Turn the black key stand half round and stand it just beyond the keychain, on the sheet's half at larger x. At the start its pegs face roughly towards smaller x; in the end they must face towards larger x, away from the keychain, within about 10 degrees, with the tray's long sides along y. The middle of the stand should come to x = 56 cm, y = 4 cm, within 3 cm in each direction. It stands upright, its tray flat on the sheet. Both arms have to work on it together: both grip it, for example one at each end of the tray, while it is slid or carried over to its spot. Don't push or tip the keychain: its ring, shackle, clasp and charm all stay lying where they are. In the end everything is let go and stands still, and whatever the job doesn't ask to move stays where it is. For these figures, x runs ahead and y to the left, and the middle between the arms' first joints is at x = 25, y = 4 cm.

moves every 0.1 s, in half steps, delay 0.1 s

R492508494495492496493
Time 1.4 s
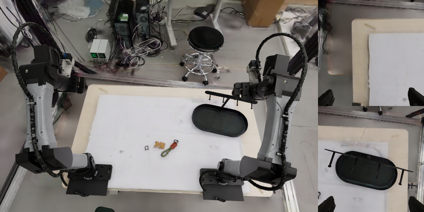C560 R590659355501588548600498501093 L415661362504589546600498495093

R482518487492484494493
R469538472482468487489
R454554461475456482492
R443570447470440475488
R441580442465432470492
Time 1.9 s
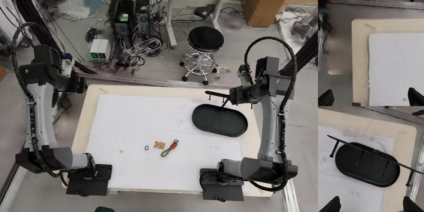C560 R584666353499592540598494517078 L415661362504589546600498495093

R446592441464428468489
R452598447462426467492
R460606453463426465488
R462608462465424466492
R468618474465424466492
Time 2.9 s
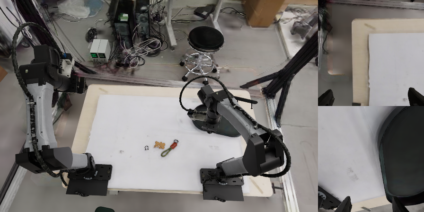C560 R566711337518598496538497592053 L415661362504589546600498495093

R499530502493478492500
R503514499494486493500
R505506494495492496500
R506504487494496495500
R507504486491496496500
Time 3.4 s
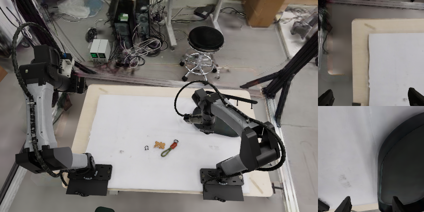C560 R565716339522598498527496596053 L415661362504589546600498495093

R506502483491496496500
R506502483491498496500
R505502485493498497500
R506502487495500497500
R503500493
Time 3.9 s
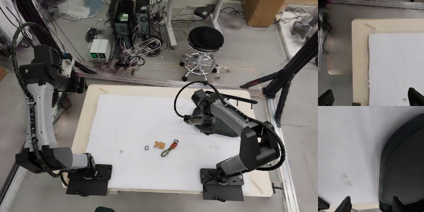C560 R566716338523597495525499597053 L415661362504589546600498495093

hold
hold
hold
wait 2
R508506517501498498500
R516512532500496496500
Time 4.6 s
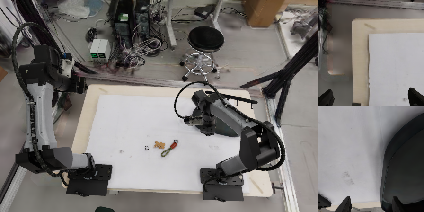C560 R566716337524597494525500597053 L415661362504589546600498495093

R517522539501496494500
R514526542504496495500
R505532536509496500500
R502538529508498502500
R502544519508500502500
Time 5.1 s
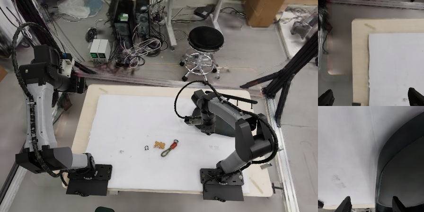C560 R568722340528596492523502597053 L415661362504589546600498495093

R502546514
R500538513505500503500
R499528515505500503500
R499518515505500503500
R501510512505502503500
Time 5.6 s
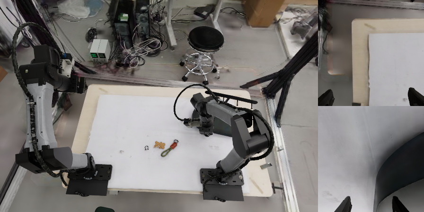C560 R569729341528596492522501598053 L415661362504589546600498495093

R501506507
R502504505
R503504504
R502504505
R503502504
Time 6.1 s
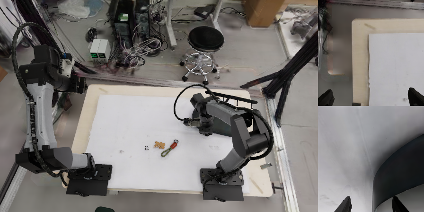C560 R568730342527596493522500597053 L415661362504589546600498495093

hold
hold
hold
hold
R500500500500498500460
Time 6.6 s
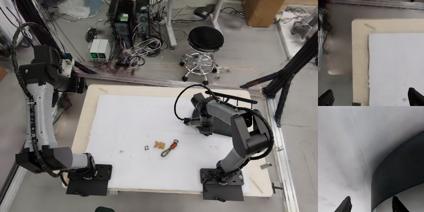C560 R569730342527596494523500597053 L415661362504589546600498495093

R500500500500498500460
R500500500500500500467
R500498500500500500487
hold
hold
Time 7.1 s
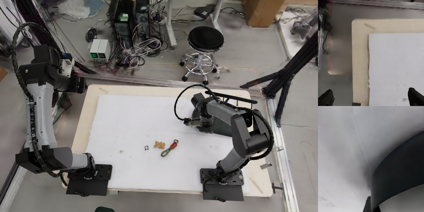C560 R569730342527596494523500597002 L415661362504589546600498495093

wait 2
R500484500
R498468499
R500452500499500497499
R499438502
R502444505504500495499
R506452511508500493499
R510460516512500493499
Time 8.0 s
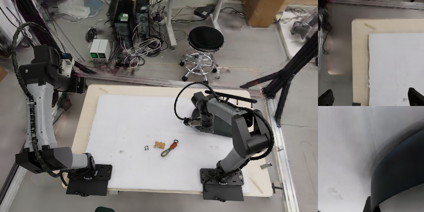C560 R568727340525596488523506597002 L415661362504589546600498495093

R509462519513500491499
R509462524515500492499
R509464524515500492499
R509468524515502492499
R510476520513502491499
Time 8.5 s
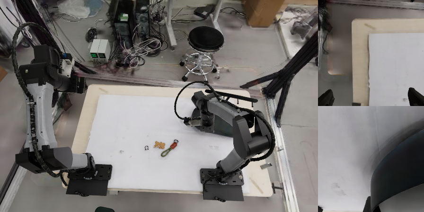C560 R567724341524596490522505597002 L415661362504589546600498495093

R513488515509502491499
R512496508506502492499
R509498504503500495499
R505500504
hold
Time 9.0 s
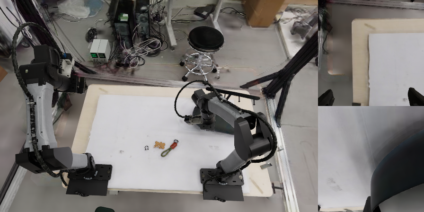C560 R569722342528596493523501597002 L415661362504589546600498495093

hold
hold
hold
R494500508502510501499 L520504500501504498495
R489500515502520501499 L539510501503508499495
R480498528501540503499 L581520502505516498492
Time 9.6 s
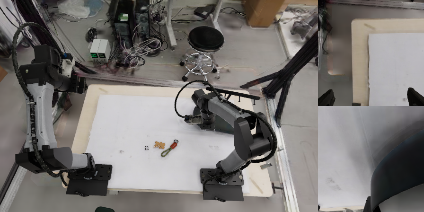C560 R569722343528596493524500597002 L416661363505589546600498493090

R474500536497556505499 L608524500508520497495
R471500544493574510499 L636526502511524494492
R468496545492586516499 L647528507514522493494
R475488544492596521499 L655532513515522492492
R479484539492598523499 L658534517518520491495
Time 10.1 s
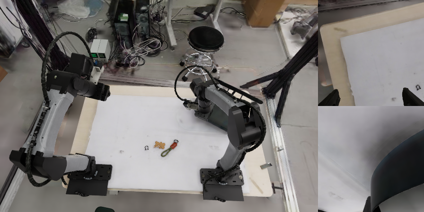C560 R564718356522597491557495582002 L444669361517588544595497470078

R488482534493598525499 L658534521518520491492
R493482534492598527499 L660538526518520491494
R501484531494598528499 L663542530516520490492
R504484533494596526499 L666544527516522490495
R512488532497594525499 L669542526517522488492
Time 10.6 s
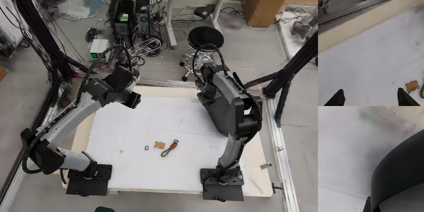C560 R566711372502600495596499528002 L481680361531585544585496447065

R516490532497594525499 L672542525517524488494
R525496527498596523499 L672542523518526486492
R531502528498596523499 L674538524518528484495
R537512524494596522499 L679528524519530483495
R540520523491594520499 L683522524520532481500
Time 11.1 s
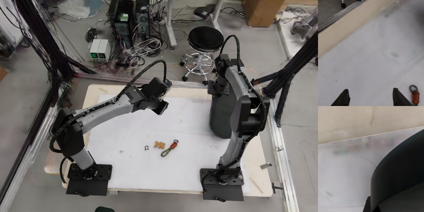C560 R575706380497600504596504474002 L510694362540583540574497433054

R536548513476590524499 L685526520519534483500
R533572500462588529499 L686532514518536484500
R523590484453576535499 L668532510516534485500
R509594467448566540499 L648530505513532486500
R487574456454548542499 L611518504510526489500
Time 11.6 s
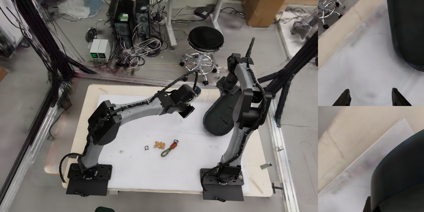C560 R589714387495600499567502426002 L544705364553577537558499419053

R471552453461536541499 L587508503509520491500
R457528455469522538499 L553498500506514492500
R452514457475514535499 L532494497505510494500
R450510457476508533499 L520494496504506495500
R452510457476506533499 L517496497502504496500
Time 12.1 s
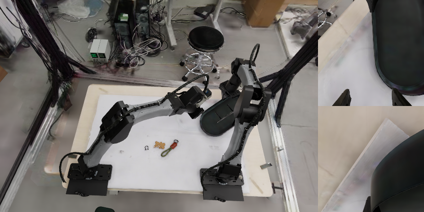C560 R593722387489599492553499415002 L555708365558574534551500414053

R452510456476504533499 L517496497
R452512456476504533499 L516496499
R454512456477504531499 L512498497
R461506462481504526499 L508502497
R468498469487504523499 L505504498
